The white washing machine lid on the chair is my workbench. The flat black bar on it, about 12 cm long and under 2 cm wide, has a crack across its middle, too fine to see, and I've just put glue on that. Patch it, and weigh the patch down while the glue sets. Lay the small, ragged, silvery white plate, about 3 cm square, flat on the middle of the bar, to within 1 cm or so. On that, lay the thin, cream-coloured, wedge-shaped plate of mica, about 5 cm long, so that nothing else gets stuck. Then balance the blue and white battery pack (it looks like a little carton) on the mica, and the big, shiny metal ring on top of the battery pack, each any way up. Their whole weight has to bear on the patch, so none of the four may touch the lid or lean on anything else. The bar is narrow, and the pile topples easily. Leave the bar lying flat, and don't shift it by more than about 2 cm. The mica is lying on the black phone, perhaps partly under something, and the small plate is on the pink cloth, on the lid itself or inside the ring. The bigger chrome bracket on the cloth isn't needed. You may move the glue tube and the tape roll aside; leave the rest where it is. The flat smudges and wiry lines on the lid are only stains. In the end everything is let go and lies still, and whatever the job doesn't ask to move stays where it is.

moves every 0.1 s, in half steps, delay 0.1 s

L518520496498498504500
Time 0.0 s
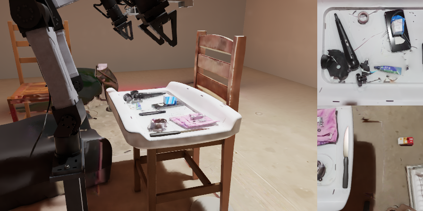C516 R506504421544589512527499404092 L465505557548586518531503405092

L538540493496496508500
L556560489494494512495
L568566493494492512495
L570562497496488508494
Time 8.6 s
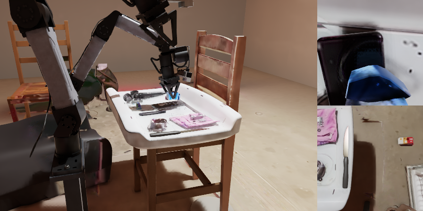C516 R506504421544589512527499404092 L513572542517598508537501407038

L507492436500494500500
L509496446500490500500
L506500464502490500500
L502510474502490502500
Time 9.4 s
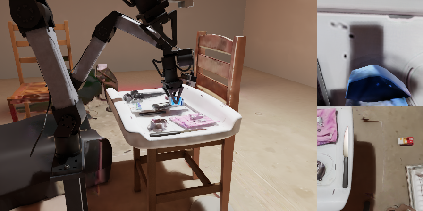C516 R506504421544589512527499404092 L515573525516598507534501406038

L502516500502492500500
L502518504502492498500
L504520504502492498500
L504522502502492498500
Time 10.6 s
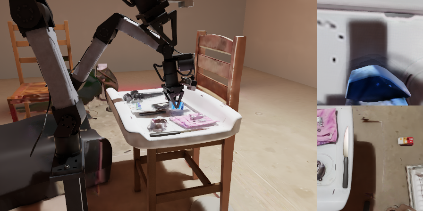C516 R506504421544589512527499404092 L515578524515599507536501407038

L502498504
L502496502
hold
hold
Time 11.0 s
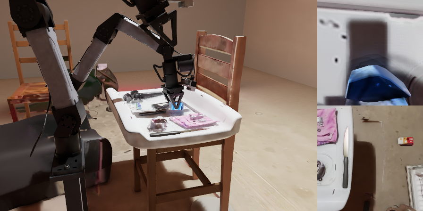C516 R506504421544589512527499404092 L515578524516598508538502407038

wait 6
L500502502
L498508502500504500500
L500508502
L502510502
L506512502500508498500
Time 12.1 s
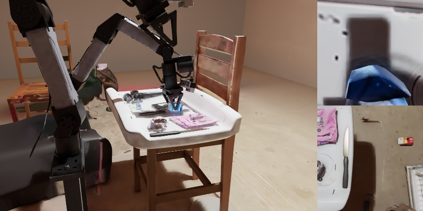C516 R506504421544589512527499404092 L514579524515599508538502408038

L504512502500508498500
L504508502500506498500
L504504502
L506502502500504498522
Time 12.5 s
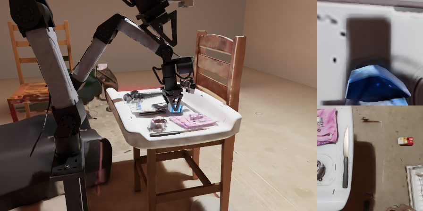C516 R506504421544589512527499404092 L515580524515599508537502407038

L504502502500504498522
L504502502500504500513
hold
hold
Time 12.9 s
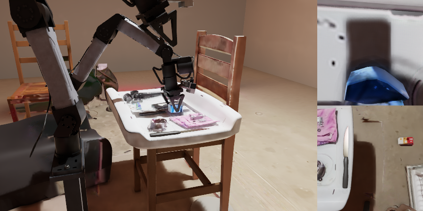C516 R506504421544589512527499404092 L515580524516598508536502407059

hold
hold
hold
hold
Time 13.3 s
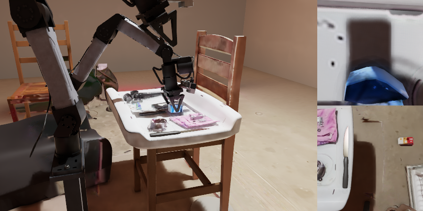C516 R506504421544589512527499404092 L515580524516598508535502406059

hold
L500480500
L500460498
L500432498
L494414498
L500420474498498498500
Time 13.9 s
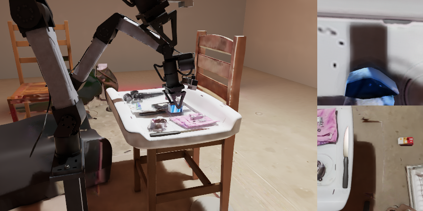C516 R506504421544589512527499404092 L518575524517598508535501406059

L511432448498496492500
L511446440498494492500
L517462424498492488495
L525474422498488486495
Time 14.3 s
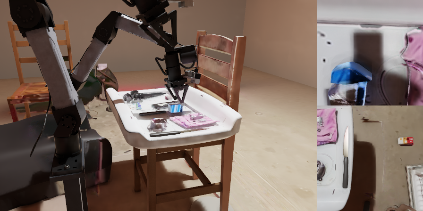C516 R506504421544589512527499404092 L520569518521598507534499406058

L531486422498484484494
L529492442498484486495
L535504442498484486494
L541510439498482486494
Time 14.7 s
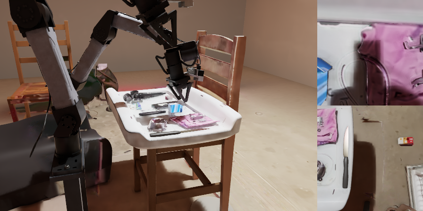C516 R506504421544589512527499404092 L523566505526596506536496407049

L551510425498482482495
L543506437498486484500
L541502439498486484494
L539500449500484484495
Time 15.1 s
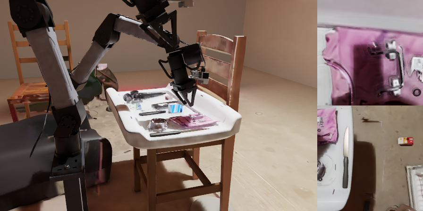C516 R506504421544589512527499404092 L528568495531595506539494408044

L541500451500484484500
L533502452500486486500
L527504458500488488500
L524502468500488490500
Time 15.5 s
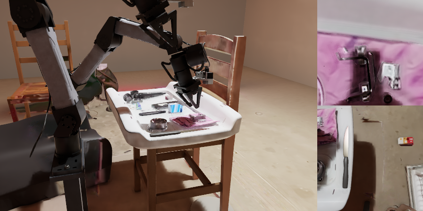C516 R506504421544589512527499404092 L532568487536593507541491409040

L522502476500488490500
L518504478500490492500
L514506480500492494500
L514506478500492494500
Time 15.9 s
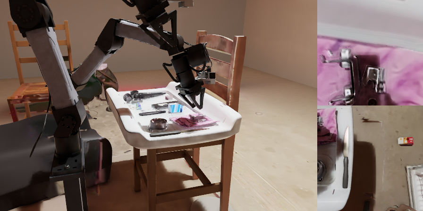C516 R506504421544589512527499404092 L534567484539592508543489410040

L514506478500492494500
L510506482500492494500
L508506488500492496500
L506506492502494496500
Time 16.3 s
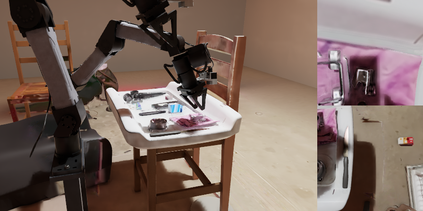C516 R506504421544589512527499404092 L536567481540591508544488411040

L506506494502494496500
L506506494502494496500
L506506494500494498500
L504506494
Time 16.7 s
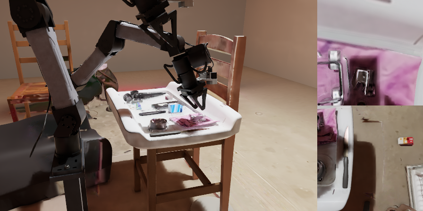C516 R506504421544589512527499404092 L536568481541591509545488411040

L504502496
hold
hold
hold
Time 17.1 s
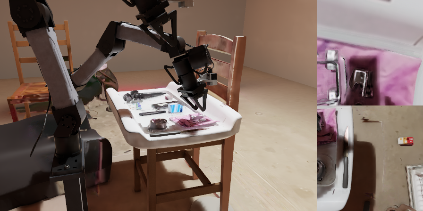C516 R506504421544589512527499404092 L536568480541591509546488412040

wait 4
L502514502500504504495
L504522504500508508495
L504528506500510512500
L500528510500510514500
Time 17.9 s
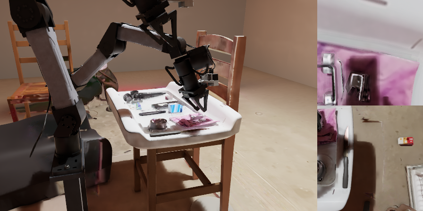C516 R506504421544589512527499404092 L538569480542590509546488412036

L492526510500512516500
L488524514498510516500
L488524518498508514500
L490524520498506512500
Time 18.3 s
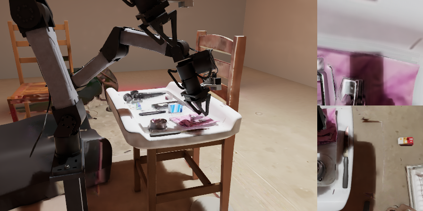C516 R506504421544589512527499404092 L539572479539592508543489410036

L490522520498504512500
L490520516498504510500
L490520514498504510500
L490516514498504510500
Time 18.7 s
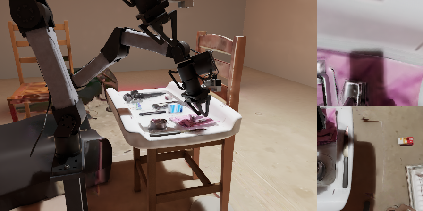C516 R506504421544589512527499404092 L539574480538592507543489410036

L490514514500504510500
L490514514500504510500
L490510514500504508500
L494504508
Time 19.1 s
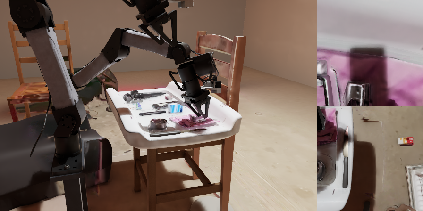C516 R506504421544589512527499404092 L538575481536593507542490410036

L494500502
L494500500
L496498498
L496498498
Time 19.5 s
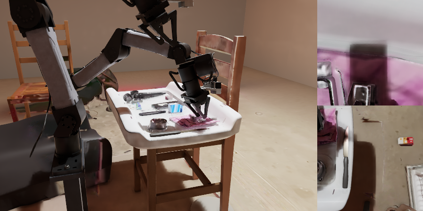C516 R506504421544589512527499404092 L538576482535594506542491410036

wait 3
L500502504
L500508510
L502512512
L510508512
